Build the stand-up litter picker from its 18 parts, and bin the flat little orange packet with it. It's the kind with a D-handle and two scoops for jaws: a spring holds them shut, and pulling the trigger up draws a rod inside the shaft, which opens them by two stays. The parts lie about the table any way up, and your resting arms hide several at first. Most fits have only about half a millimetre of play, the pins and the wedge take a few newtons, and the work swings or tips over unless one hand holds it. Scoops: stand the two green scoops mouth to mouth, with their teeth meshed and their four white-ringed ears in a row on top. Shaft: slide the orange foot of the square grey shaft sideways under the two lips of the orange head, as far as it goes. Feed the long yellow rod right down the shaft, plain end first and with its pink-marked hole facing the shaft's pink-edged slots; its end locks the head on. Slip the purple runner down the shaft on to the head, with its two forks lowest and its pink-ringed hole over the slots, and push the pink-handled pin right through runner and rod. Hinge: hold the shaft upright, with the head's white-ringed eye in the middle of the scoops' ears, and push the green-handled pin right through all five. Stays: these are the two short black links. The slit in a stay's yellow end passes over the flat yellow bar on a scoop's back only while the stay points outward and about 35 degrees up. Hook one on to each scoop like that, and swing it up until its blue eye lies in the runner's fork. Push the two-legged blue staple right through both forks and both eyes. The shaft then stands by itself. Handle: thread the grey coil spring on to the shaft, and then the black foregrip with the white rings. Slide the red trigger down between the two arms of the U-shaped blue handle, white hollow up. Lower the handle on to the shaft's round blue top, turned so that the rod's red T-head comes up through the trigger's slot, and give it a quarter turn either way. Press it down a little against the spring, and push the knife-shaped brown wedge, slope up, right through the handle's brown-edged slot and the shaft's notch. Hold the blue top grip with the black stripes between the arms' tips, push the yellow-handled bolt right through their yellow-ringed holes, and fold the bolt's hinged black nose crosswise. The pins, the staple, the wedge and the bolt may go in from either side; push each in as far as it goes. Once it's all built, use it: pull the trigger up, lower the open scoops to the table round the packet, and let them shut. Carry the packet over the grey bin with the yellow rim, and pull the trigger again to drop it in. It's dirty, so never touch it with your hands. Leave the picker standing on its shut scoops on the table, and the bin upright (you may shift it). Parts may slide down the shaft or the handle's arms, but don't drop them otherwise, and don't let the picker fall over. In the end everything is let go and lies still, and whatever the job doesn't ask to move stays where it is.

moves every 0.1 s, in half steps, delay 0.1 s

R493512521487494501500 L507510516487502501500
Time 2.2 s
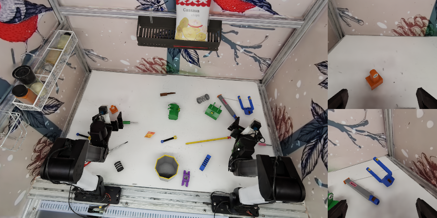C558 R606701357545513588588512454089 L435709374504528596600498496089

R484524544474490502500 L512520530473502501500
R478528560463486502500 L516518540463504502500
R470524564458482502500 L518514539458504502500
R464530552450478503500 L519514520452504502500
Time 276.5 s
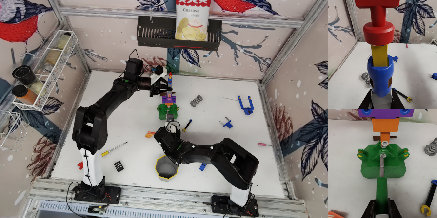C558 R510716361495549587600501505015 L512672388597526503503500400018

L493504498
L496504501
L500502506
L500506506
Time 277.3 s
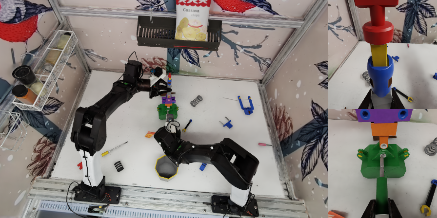C558 R510716361495549587600501505015 L511673388597525505505501400018

L500526503
L500526503
L501522501
L501518501
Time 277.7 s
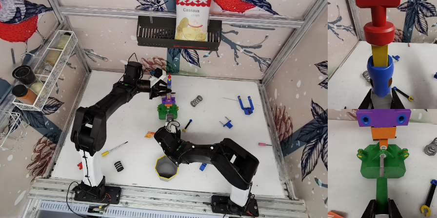C558 R510716361496549587600501505015 L511675388597525506505501400018

L501516501
L501514501
L501514501
L501514501
L501514501
L501512501
L501510501
L501510501
L501510501
L501510501
L501508501
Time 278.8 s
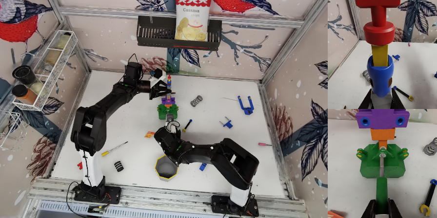C558 R510716361496549587600500504015 L511676388597525506506501400018

L501506501
hold
hold
hold
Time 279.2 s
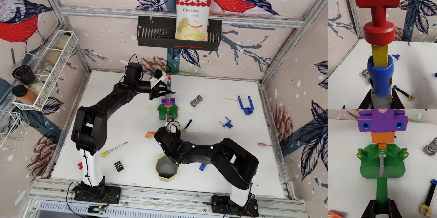C558 R510716361496549587600500504015 L511677388596526506506500400018

hold
R503502506499500499490
R505504509496498499490
R503506509
R500506508
R493504504
R489500503
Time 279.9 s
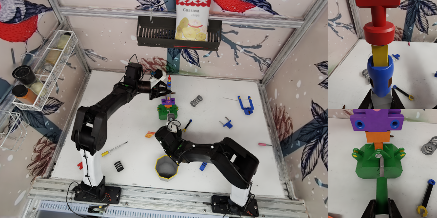C558 R512717362498550587600499503015 L511677388596526506506500400018

R489496503
R489494503
R490494504
R490494504
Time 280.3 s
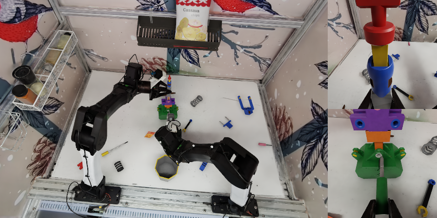C558 R512717362498550587600499503015 L511677388596526506506500400018

R490494504
R491496505
R490498507
R490500507
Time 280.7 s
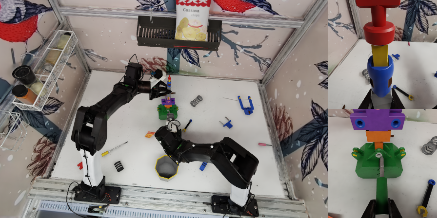C558 R512717362498550586600498504015 L511677388596526506506500400018

R491498505
R491500505
R493496507
R493496507
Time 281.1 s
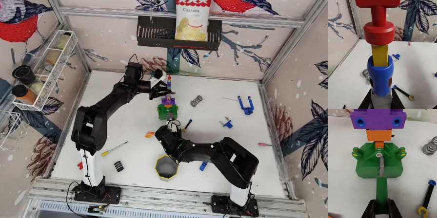C558 R511717362497551586600498504015 L511677388596526506506501400018

R491494508
R491494508
R491494508
R493496507
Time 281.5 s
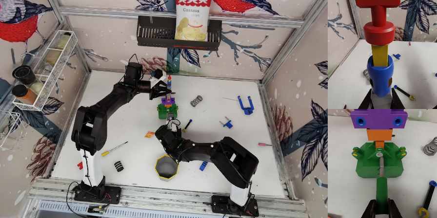C558 R511717363497551586600498505015 L511677389596526506506501400018

R493496507
R493496507
R493496504
R494494503
R496494501
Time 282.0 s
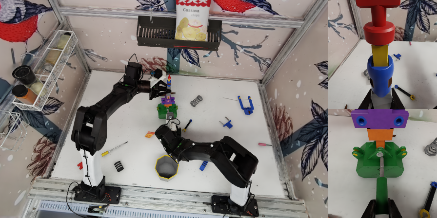C558 R511717363496551586600499505015 L511677389596526507506502400018

R496496501
R496494501
R496496501
R496496501
R497496503
R499496501
R499496501
R499496501
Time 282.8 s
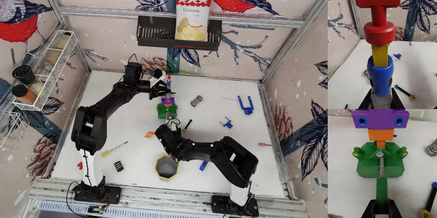C558 R510717363495551586600499506015 L510677389596526507507502400018

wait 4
R501500501
R503502500
hold
hold
R503502494
R503502489
R503502489
R504502490
R507500487
R506498483
R506496480
R508494476
R507494479
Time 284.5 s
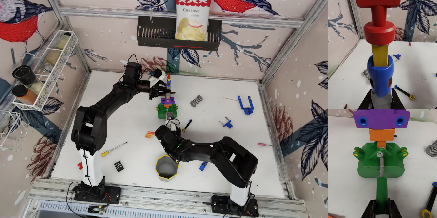C558 R510717363495551586600499506015 L510677389597525506506500400018

R510494482
R513494485
R514496486 L500504503
R514494486
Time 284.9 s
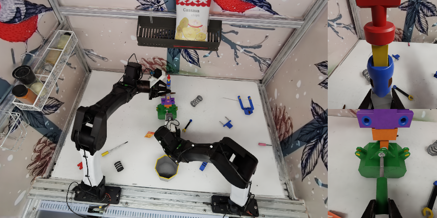C558 R510717362494550586600500507015 L510677388597525505505499400018

R512496489 L499502504
R509502492 L500502506
R509508495 L500502506
R509512495496500496490 L500502506
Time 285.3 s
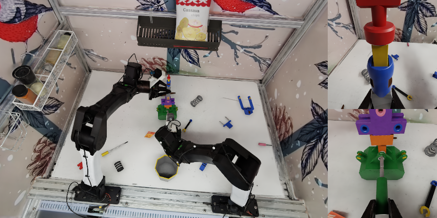C558 R510715361495549587600501505015 L510677388597525505505499400018

R506512494496500496490 L500502506
R503508497 L500502506
L499502504
L499502504
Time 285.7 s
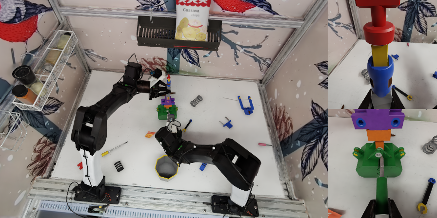C558 R511716360496551586600500505015 L510677388597525505505499400018

L499500504
L499496504
L499496504
L500496503
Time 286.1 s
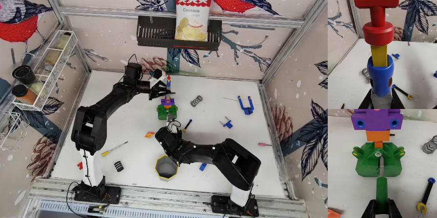C558 R511717360496551586600499505015 L510678388596526506506499400018

L500496503
R493500501 L500496503
R487500504 L500496503
R487500504 L500496503
R489500503 L500496503
R491502503
R494504503
R494504503
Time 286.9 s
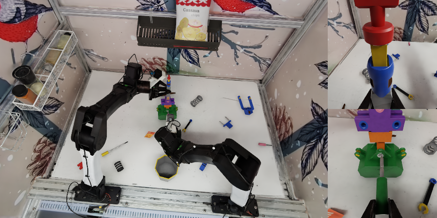C558 R510716360496551586600500505015 L510677389596526506506500400018

R494504503
R494506503
R499508501
R500508500
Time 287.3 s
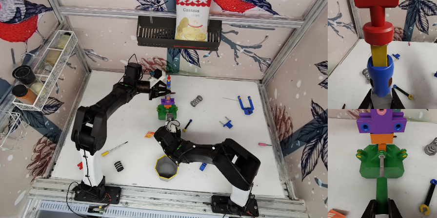C558 R510716361495550586600500505015 L510677389596526506506500400018

R500504500
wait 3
R501500504
R500500508
R500502508
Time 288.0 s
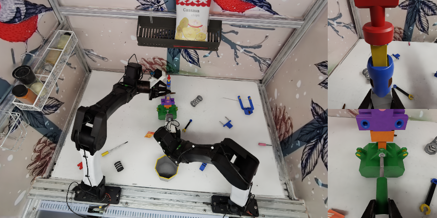C558 R509716361496551586600500505015 L510677389596526506506500400018

R500502508
R503502509
R503500509
R503498509
